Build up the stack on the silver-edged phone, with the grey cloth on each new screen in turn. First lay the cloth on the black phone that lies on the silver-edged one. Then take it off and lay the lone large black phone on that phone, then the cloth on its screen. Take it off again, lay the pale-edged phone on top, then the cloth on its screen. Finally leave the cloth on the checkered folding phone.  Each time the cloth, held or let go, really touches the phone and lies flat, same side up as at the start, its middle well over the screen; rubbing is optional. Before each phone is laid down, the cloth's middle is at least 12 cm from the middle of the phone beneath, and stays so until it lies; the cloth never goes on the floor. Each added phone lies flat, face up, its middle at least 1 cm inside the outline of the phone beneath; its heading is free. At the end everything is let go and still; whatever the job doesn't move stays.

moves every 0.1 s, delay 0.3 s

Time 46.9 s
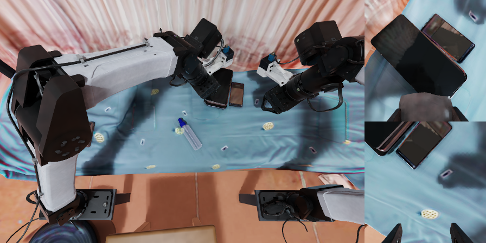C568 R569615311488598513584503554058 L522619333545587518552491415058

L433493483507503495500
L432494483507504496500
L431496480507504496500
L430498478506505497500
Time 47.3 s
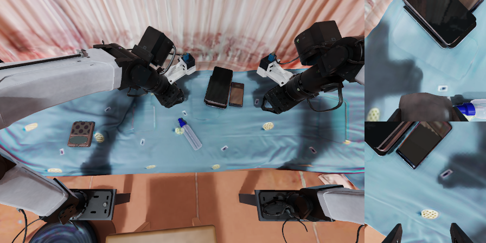C568 R569615311488598513584503554058 L496618324545587520555491417058

L430500476505505498500
L429502474504506499500
L429504469503507499500
L429507465502508499500
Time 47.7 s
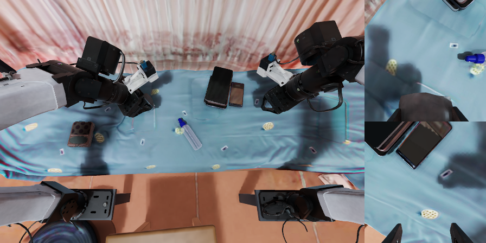C568 R569615311488598513584503554058 L471616317547585525557492418058

L430508463501509499500
L432509461500510499500
L442512462500511498500
L452514464500513498500
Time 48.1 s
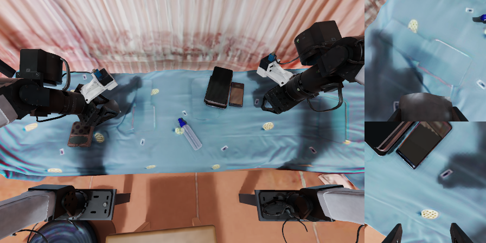C568 R569615311488598513584503554058 L447616312546584529560494420058

L467519472501513497500
L476520479502512497500
L489520489503510498500
L497521493503508498500
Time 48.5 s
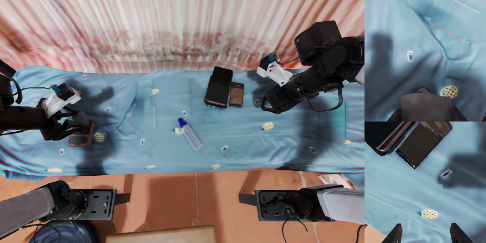C568 R569615311488598513584503554058 L421619301545585528561494421058

L503521496503506497500
L504520497502504497500
L504517498502503497500
L503514499502502497500
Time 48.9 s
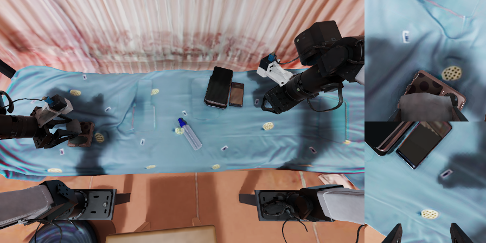C568 R569615311488598513584503554058 L415624298547585526556494417058

L503511499501501497500
L504508498501501497500
L504506497501501497500
L505506496500501496500
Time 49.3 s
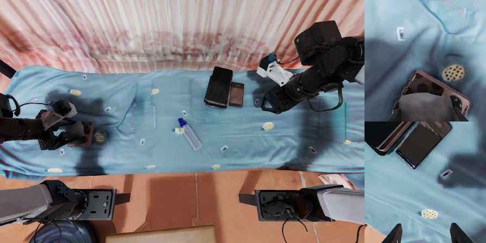C568 R569615311488598513584503554058 L415628298547584525554495416058

L505506496500501496500
L505506496500501496500
L505505496500500497500
L503502498
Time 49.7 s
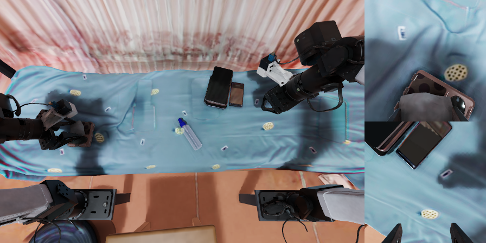C568 R569615311488598513584503554058 L415629298547584526553496415058

hold
hold
hold
hold
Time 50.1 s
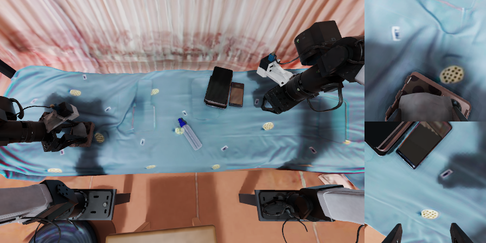C568 R569615311488598513584503554058 L416630297550583525553494415058

hold
L500500500499500500520
L500500500499500500520
L500500500499500500512
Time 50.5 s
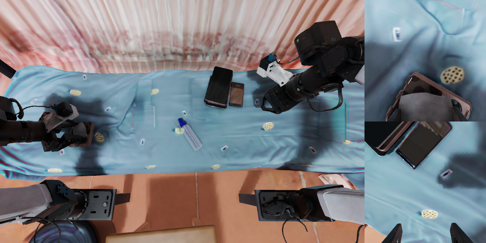C568 R569615311488598513584503554058 L416630297550583526553495415058

hold
hold
hold
hold
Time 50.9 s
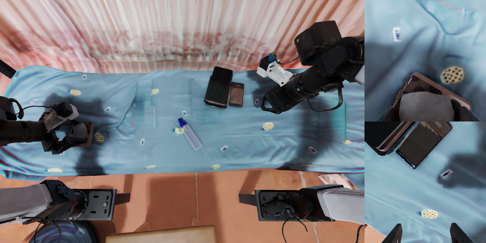C568 R569615311488598513584503554058 L416630297550583526553494415077

hold
L499495500
L499491500
L499484500
L500478500
L501467493
L502459487
L506455473
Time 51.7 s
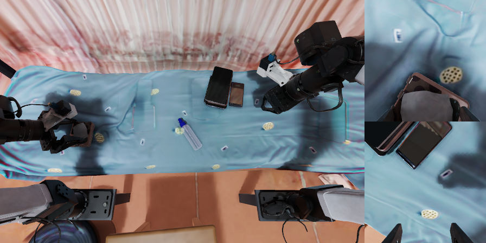C568 R569615311488598513584503554058 L416628297551583525553493415077

L509455462
L511465461
L511474466497502499500
L509487477497503499500
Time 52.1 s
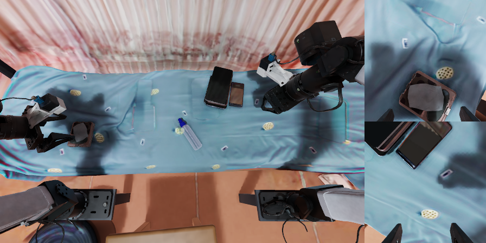C568 R569615311488598513584503554058 L416616295549583528554497416077

L506494485498503499500
L503497492
L501498495
L500498497
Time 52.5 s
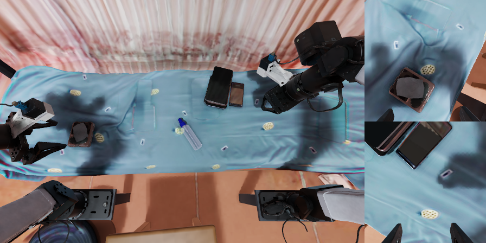C568 R569615311488598513584503554058 L418608286550582527554495416077

L499499497
L499499498
L498499498
hold
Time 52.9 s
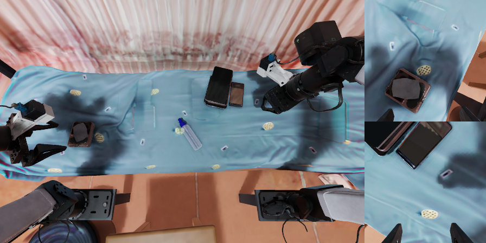C568 R569615311488598513584503554058 L419608285551582526553493415077

hold
hold
hold
hold
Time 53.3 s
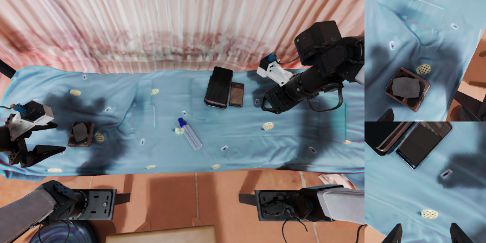C568 R569615311488598513584503554058 L419607285550582526553494415077

hold
hold
hold
hold
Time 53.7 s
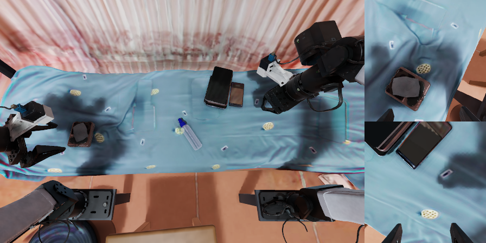C568 R569615311488598513584503554058 L418608285550583526553494415077

hold
hold
hold
hold
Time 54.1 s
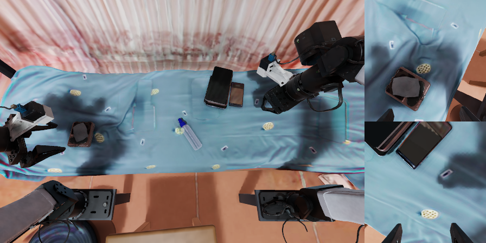C568 R569615311488598513584503554058 L418608285550583526553494415077

hold
hold
hold
hold
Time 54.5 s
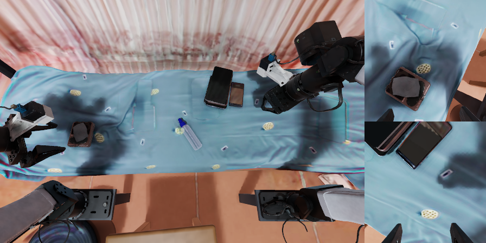C568 R569615311488598513584503554058 L418608285550583526553494415077

done
